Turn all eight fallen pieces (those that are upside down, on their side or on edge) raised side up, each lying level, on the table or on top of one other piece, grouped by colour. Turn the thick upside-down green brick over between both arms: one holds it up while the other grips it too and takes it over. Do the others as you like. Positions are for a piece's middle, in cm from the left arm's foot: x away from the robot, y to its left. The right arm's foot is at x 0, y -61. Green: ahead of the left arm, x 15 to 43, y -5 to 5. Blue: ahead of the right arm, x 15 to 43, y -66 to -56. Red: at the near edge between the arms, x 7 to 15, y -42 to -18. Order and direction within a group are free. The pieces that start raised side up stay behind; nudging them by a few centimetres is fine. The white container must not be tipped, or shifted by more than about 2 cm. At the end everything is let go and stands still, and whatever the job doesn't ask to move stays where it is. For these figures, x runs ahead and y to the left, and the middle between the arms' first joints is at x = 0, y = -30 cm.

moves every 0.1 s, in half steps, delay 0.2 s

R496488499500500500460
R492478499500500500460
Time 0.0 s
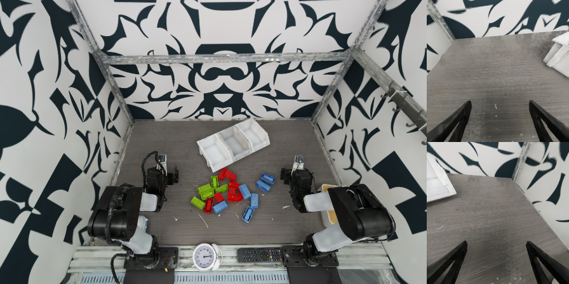C553 R600706365531545584595484473092 L442707369498547588600506499093

R467466495499504504460
R440456494497508509479
R422460493492516515489
R427472488486528523500
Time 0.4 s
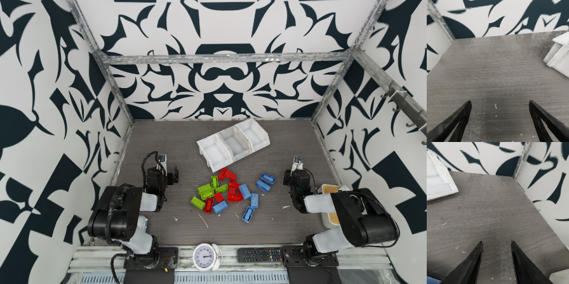C553 R597705363529547583596484475039 L442707369498547588600506499093

R461490482485530517500
R465498473479534520500
R458502468475538522500
R462496476481532519500
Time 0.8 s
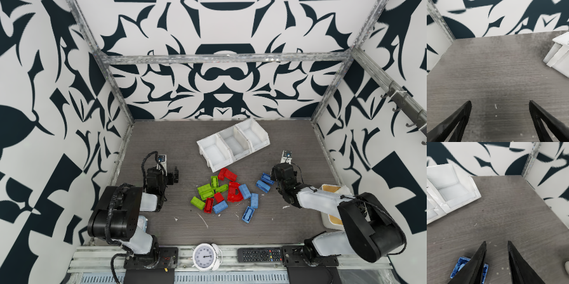C553 R582700364527554580596492472033 L442707369498547588600506499093

R455500475479534520500
R458510464473536521500
R465506471478532516500
R455500471479532518500
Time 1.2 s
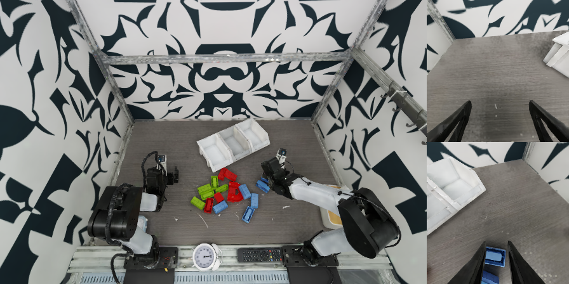C553 R572699362528565570592501462033 L442707369498547588600506499093

R452504465475534520500
R457504471479528518500
R448504468475528520500
R445506463471530523500
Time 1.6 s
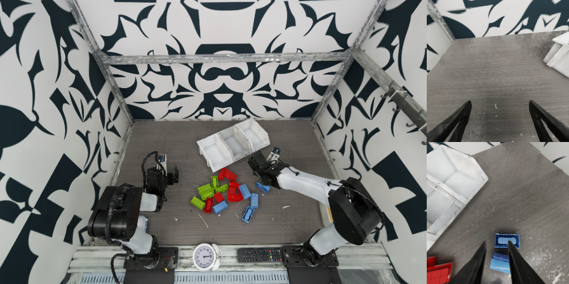C553 R562699361529574560587507450033 L442707369498547588600506499093

R452504469477524518500
R446506466475526520500
R443508461471528521500
R450504470474524516500
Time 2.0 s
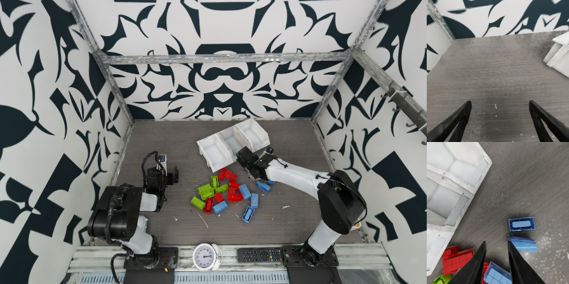C553 R552699359525583550579512441033 L442707369498547588600506499093

R443504465473524519500
R443506461471528521500
R452504467474522516500
R445506464473524519500
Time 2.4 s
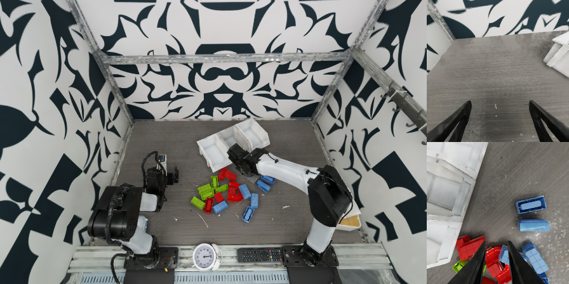C553 R541699357519590539571515431033 L442707369498547588600506499093

R441508461469526519500
R450506466474522516500
R441508463473522519500
R443508461471524519500
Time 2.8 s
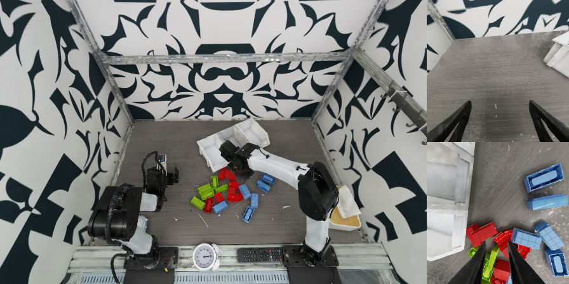C553 R531700356510595528561517423033 L442707369498547588600506499093

R446506468474522516500
R452510467476518512500
R462510466477516510500
R464510469479514508500
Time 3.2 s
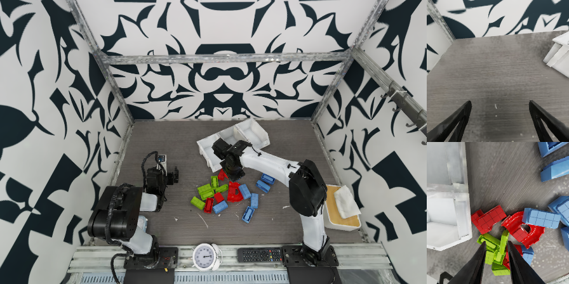C553 R520701354500598519551516416033 L442707369498547588600506499093

R471508472483512505500
R478506475484510503500
R486504478488508500500
R493506481488506500500
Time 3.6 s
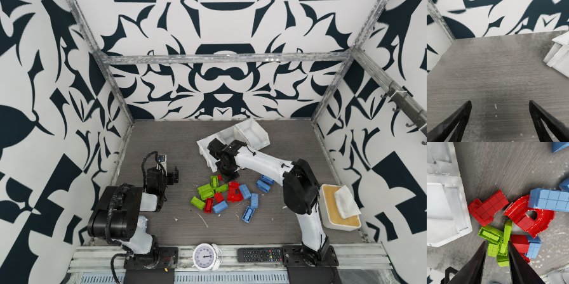C553 R514702352494599513545514412033 L442707369498548588600506499093

R495510481489506498500
R495514483489504498500
R493516483489504498500
R493514483491504497500
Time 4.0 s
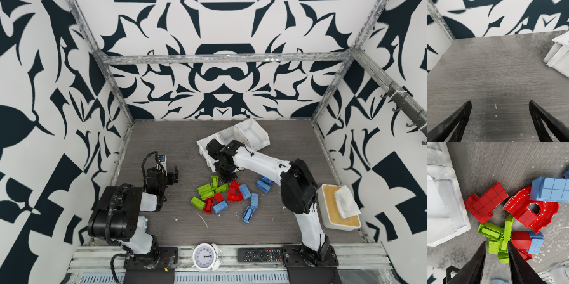C553 R512703351492599510542512410033 L442707369498548588600506499093

R494508487494502499500
R496502488494502499500
R500502490493502497500
R502502489495502495500
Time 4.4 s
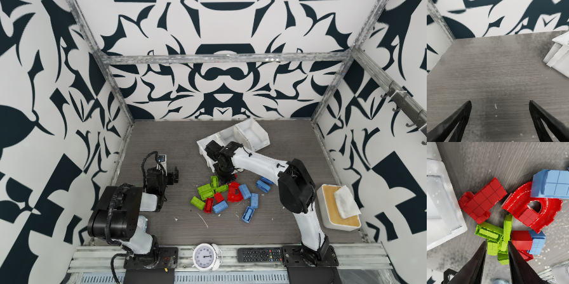C553 R511705350492599508541511410033 L442707369498548588600506499093

R502502489495502495500
R504502489495500495500
R504500489495500495500
R507500491
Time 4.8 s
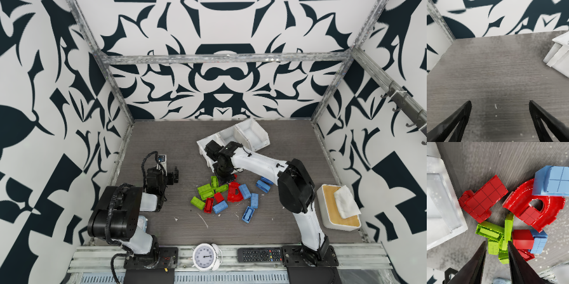C553 R510705350491599508541511409033 L442707369498548588600506499093

R505500493
R503502495
hold
hold
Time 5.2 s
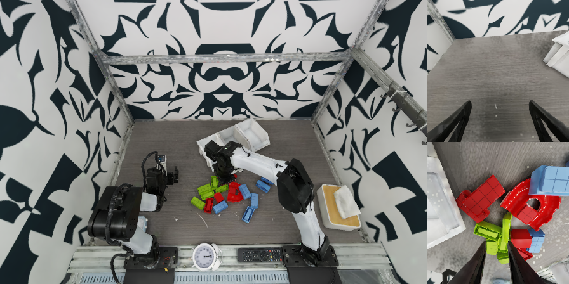C553 R510705349493600506541509409033 L442707369498548588600506499093

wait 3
R503506495498498498500
R507514491493498497500
R510530484488496492500
R515546479484494488500
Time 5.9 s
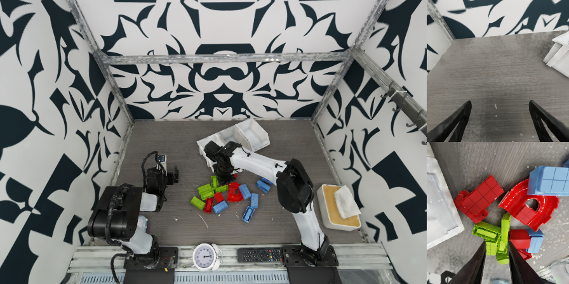C553 R511706349494600505541508409033 L442707369498548588600506499093

R513554482484494488500
R512550484486492490500
R507540491491494493500
R505534493493494495500
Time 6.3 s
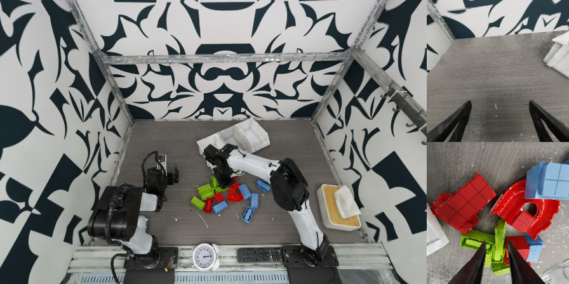C553 R512713347499600499541499409033 L442707369498548588600506499093

R504524497495496497500 L500488500
R502520498 L502478498
R500510500 L507466493498500498500
R500506500 L513452492497498494500
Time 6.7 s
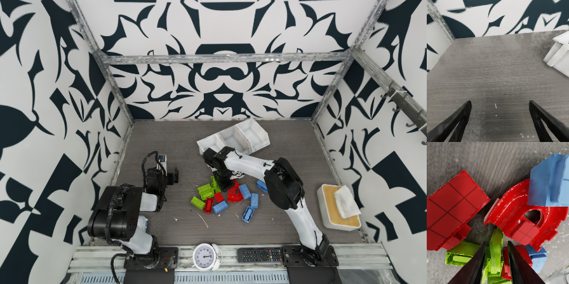C553 R513718345502600495542494409033 L442707369498548588600506499093

R502504500500496500491 L520456487486496490500
R502504500500496500491 L526462484477496486500
R502504500500496500478 L526474475466494479500
R502504500500496500483 L527486467455490475500
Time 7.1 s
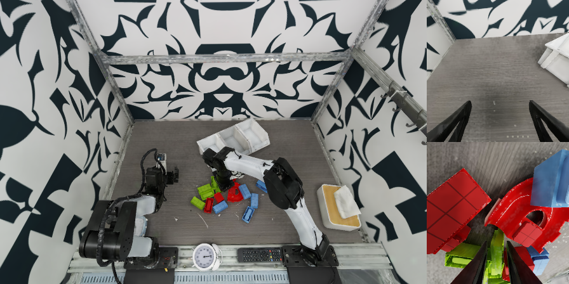C553 R512718346502600495542495409027 L444701367499550587600504499093

R504504497498496500492 L530498459449490472500
R504504497498498500495 L531500454446490470500
R502492500498498498495 L532500448444490471500
R500480502498500498495 L536498445444492469500
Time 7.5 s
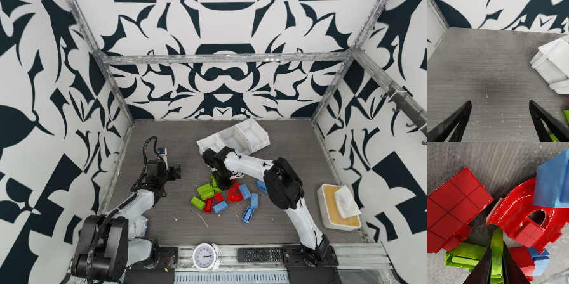C553 R512718346501600495543495410013 L448696365502564577600493503093

R490456502 L539494445446494466500
R480434499 L541496442444494467500
R471426487504498499490 L543502442442494467500
R469432471506496499490 L545502440442494467500
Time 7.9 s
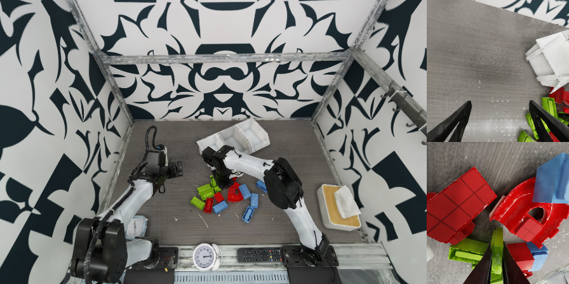C553 R511715347501600496544496410013 L452694360509578562598481511093

R474448464518492499490 L544498438441492465500
R477448471533490503490 L544494438443492465500
R479446485546488509490 L546492438443492465500
R475438498555488515490 L544492438443492465500
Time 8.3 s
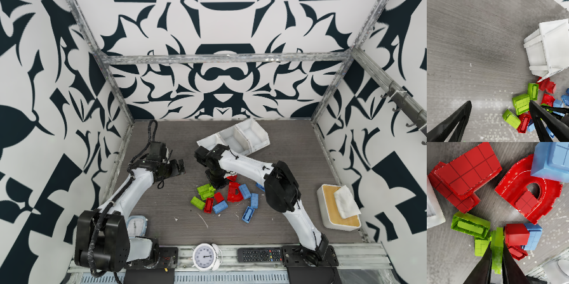C553 R504709342501600499550498413013 L457693355519589542593471520093

R467436510560486520490 L544490438441494465500
R464442514562486522490 L544486438441494465500
R462446516562486522504 L544484436441492465500
R460444517563484524500 L544482434441490465500
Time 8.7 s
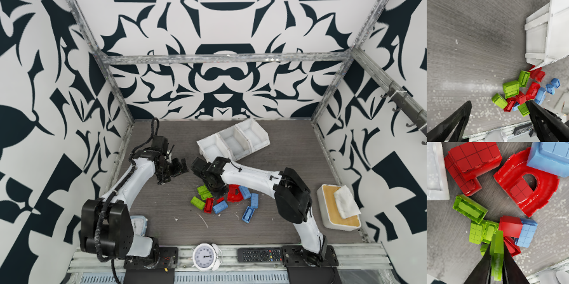C553 R502705336497598518559516421012 L463692350531593521588463531093

R456440517563482526490 L544480434441490463500
R454434516565482526490 L544476436441490463500
R452432516565482528504 L544474436441490463500
R452430516565482528500 L546472438441490463500
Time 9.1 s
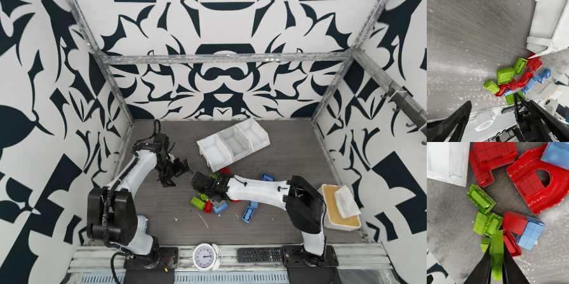C553 R499704333489591539566536434012 L468692344543590502581460543093

R463434520551490524490 L536474447455492471500
R463430522549492524490 L533472452460492476500
R463428522545494525504 L529470455466492479500
R470432515544494523500 L530472459466494481500
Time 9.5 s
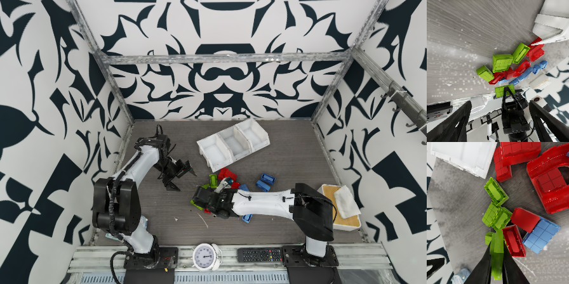C553 R495703330478580555571552452012 L473691339555583487575459553093

R472434515536496522490 L526476463471494483500
R474434514532498521490 L524478464473496486500
R476434514528500522504 L524476464476496488500
R477434510526500520500 L526478461478496489500
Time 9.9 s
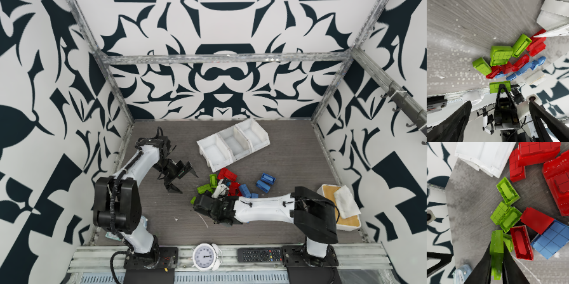C553 R492702330472571564571560464012 L475690337559579482571459557093

R479436508526500520490 L526478459478496489500
R483440509521502519490 L520480462478496489500
R488442512517504517504 L516480465480496491500
R490444514515504518500 L513482465483498493500
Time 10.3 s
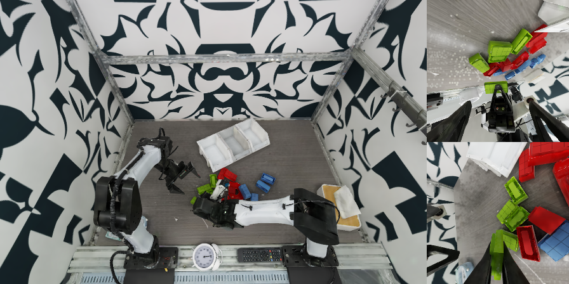C553 R490700329468566568571564471012 L477689336561577480570459559093

R492446513513506516490 L511482466483498493500
R494448513513506516490 L511482466483498493500
R494448513513506516504 L509482466483498493500
R494454511511504514500 L507484468485498494500
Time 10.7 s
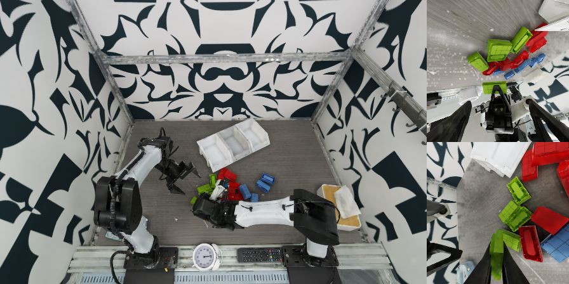C553 R489699329467564569570566473012 L478689335562576480570460559093

R497472507508502509490 L504488475487498496500
R498492502 L503490483491500497500
R502504500500500498504 L501496492
R500504498
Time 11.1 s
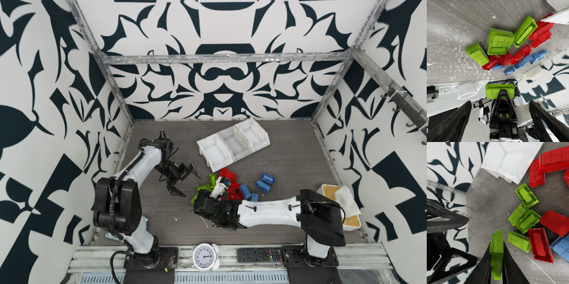C553 R489693331464558573565572475012 L479687332564573476568461562093

R500506498498500498490
R500504498
R500504498498500498504 L499502504
R500504498 L499502504
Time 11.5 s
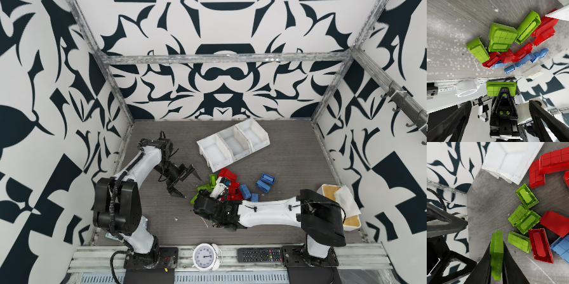C553 R489693331464558573565572475012 L479686331564572474568462563093

R500504498498500498490 L499502504
L499502504
R498502500498500500504 L501502504
L501502504
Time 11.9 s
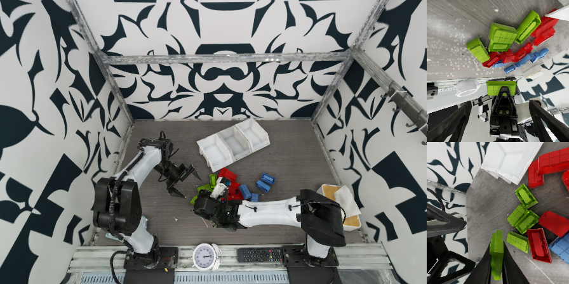C553 R489693331465558573566571475012 L479686331564572474568462563093

R496500501500500502490 L501502504
R496500501
R496500501500500502504 L510506498
R496500501 L519510493502500498500
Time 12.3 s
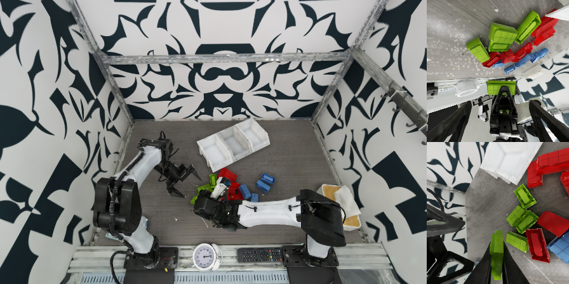C553 R489693331465559573566571475012 L479686331564572474568462563093

R496500501500500502490 L534522484
R496498501 L543530477499498494500
R496500501500500502504 L541528481499496494500
R496500501 L537522492501494496500
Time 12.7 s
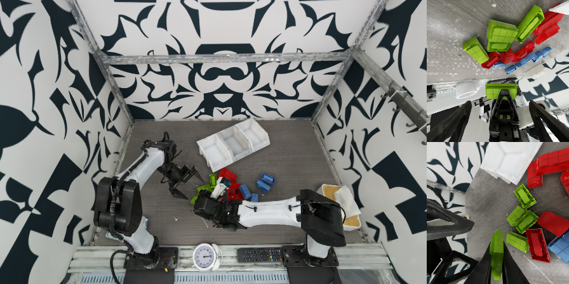C553 R489693331465559573566571475012 L482689329564572473569462561093

R496500501500500502490 L528516499503494495500
L522512500504494497500
R498502500500500500504 L514504502502494498500
L508498501502494498500
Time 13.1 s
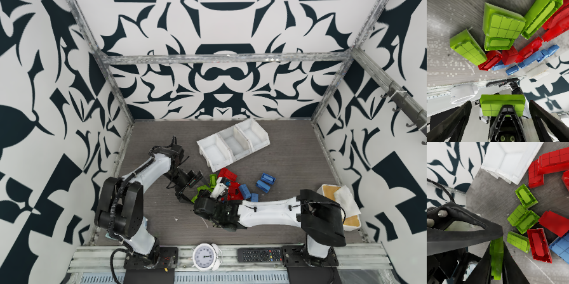C553 R489693331464558573565571475012 L488694326564572472569462561093

R500502500500500500490 L504496499502494498486
L502496498500496498486
R500500500500500500504 L501496496500496498492
L501496496
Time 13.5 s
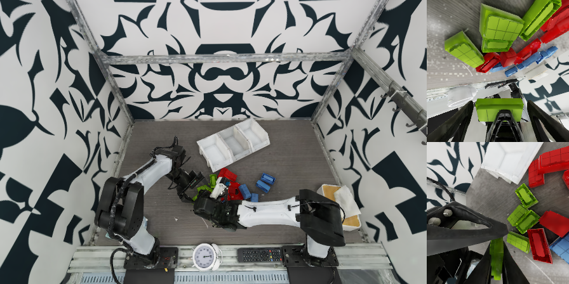C553 R489693331464558573565571475012 L489694327564572474568461562083

R502500500500500500490 L501496496
L502496498
R500500500500500500504 L502498500500500498475
L502500500500500498475
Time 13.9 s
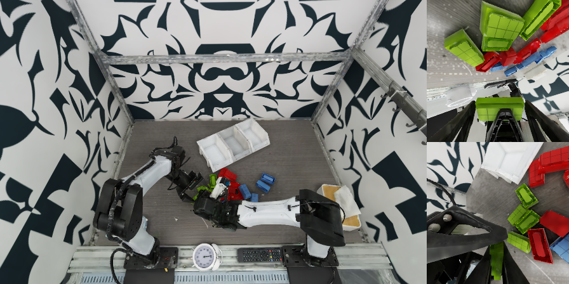C553 R489693331464558573565572475012 L489694327565572475567461563079

R502500500500500500490 L500502500500500500487
L502500500500500498492
R500500498498498500504 L502500500500500498492
L502500500500500498492
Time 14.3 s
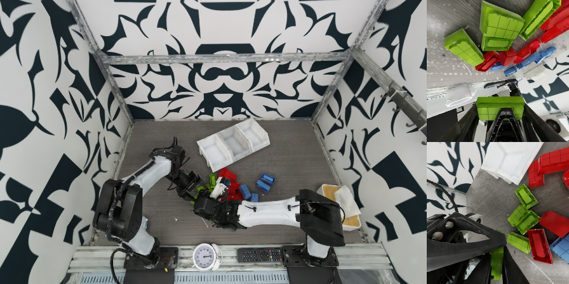C553 R489693331465558573565572475012 L489694327565572475567461563063

R500500498498498500490
hold
R500500498498500500528
R500500498498500500528
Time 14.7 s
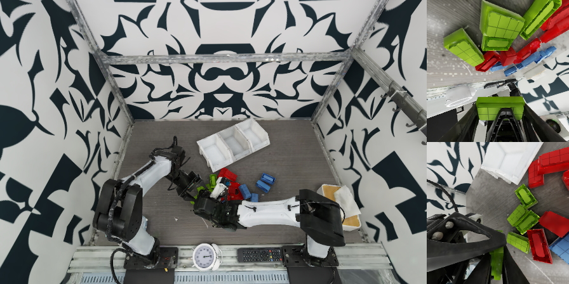C553 R489693331465558573565571475012 L489694326565571475567461563063

R500498500500500500521
hold
L496502501
L496502501
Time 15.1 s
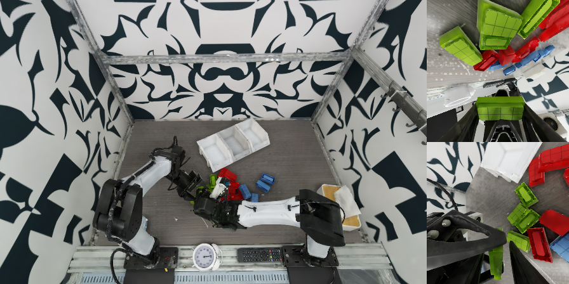C553 R488693330464559572565571474039 L490694327567570475566460563063

R505492495 L487496504
R509488490 L477492508
R512484484500498498500 L454494518504500512490
R517480481499496496500 L432496532507498519490
R522482488496490490500 L417508538511498531490
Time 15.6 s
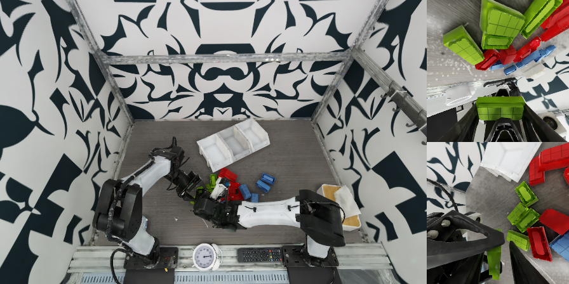C553 R488693330464559572566571475039 L488693326567570474566460564063

R527496493491484481500 L404522542513498540490
R532516495489482473500 L413528539511498541490
R529526501487476468535 L413532537511498543490
R522520509487472470535 L411536535510498545490
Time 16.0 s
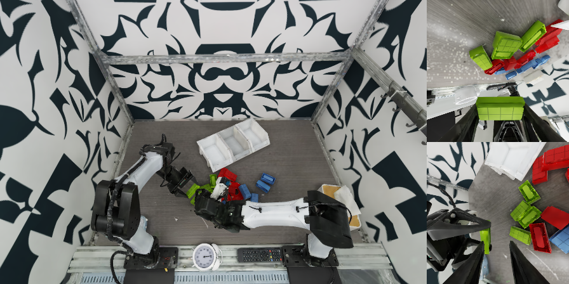C553 R489690328460560569566571476039 L478693331561577480567464565063

R514510510488472474518 L418532532507498541490
R508506509486470476500 L411534537510496545490
R505508505486466474500 L407536540510496547490
R507514503486468474500 L415532538511498543490
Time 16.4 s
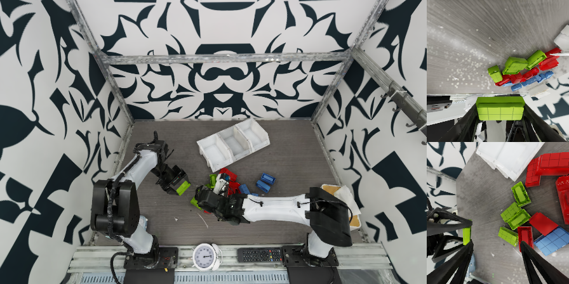C553 R492693330462570561577560479074 L467697335548586485570473566063

R509522505485466472500 L410536543511496545490
R509532503483466468500 L407538548514496546490
R509536503483468470500 L414534545513496542490
R511538502482466466500 L410540545512496547490
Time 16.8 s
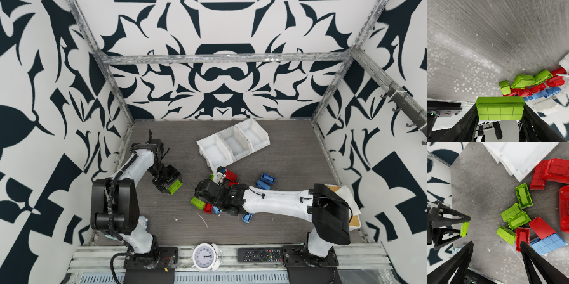C553 R492692332461576552584552487074 L457701339533594489571482568063

R512538502480464467500 L412544543512494549490
R512534500483468470500 L421540535509494543490
R514536502481466469500 L433542525509494539490
R516538499478462465500 L444544519506494536490
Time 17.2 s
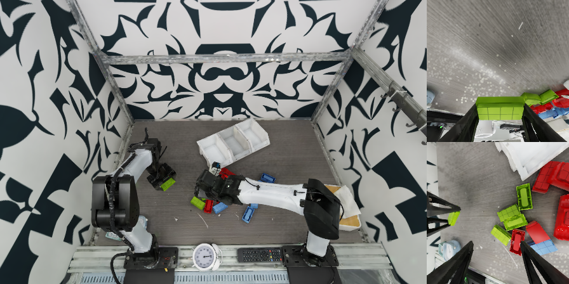C553 R491694334464584541591541495074 L448705344517598496572490569063

R515540504475458462500 L458536513503494530490
R521544505475456460500 L465524512502494522490
R526546498472454456500 L473514511503496518490
R527546493472452456500 L477510506500498514490
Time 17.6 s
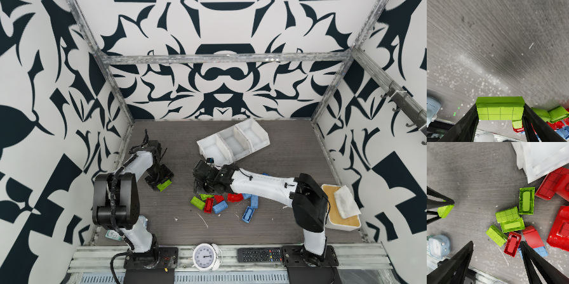C553 R490696337470591529595530507074 L443710346507600498571496570063

R528540487476464465500 L478510504500498514490
R534538484476468467500 L480510503498498512490
R534536484479472469500 L482508503498498511490
R527532491479474473500 L488508500497498509490
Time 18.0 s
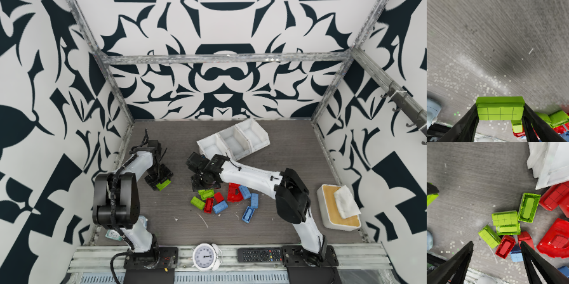C553 R490700340480596517596517522074 L441710347504600500571497570063

R527538489482478475500 L492502501
R530538487482482479500 L496498503
R528538487485486480500
R524530488487490484500
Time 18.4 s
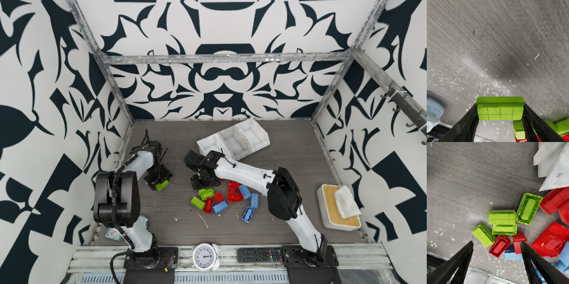C553 R491702340487599510594510532074 L439712347500600498570501571063

R521524490490494488500
R519518491490496489500
R519518491490496491500
R517518493490498491500
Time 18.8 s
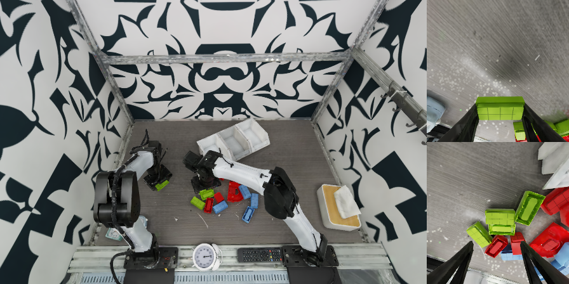C553 R492704340490599507593507535074 L439712347499600498570502571063

R519520491490498491500
R515518493493498493500
R511512494495498495500
R505506495
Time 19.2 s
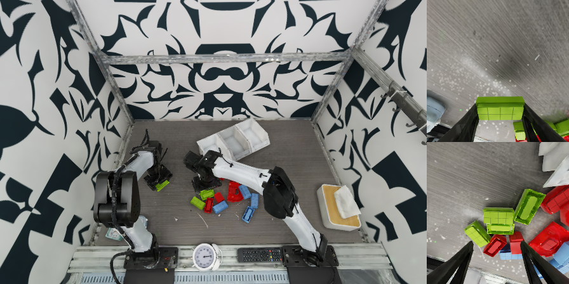C553 R493705339492600505593506536074 L439712347499600498570502571063

R504504497
R502504498
hold
hold
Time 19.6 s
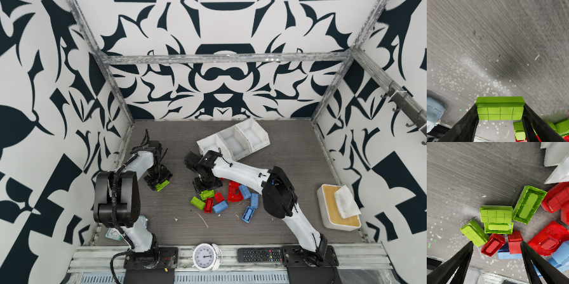C553 R494706339494600503593505537074 L439712347499600498570502571063

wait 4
R500488502 L502510498
R502478502 L504518497
R515458516501502504500 L503534495
R525440530501500508500 L503548491
R542432548503500516500 L502552486
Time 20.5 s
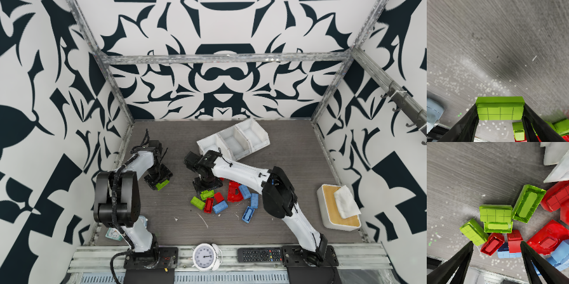C553 R494706339494600503593504537074 L439712348499600500571501571063

R548420559506500521500 L500546488
R548414557507498527500 L501534492
R544420556510496533500 L499528492
R541432554508494535500 L500524490
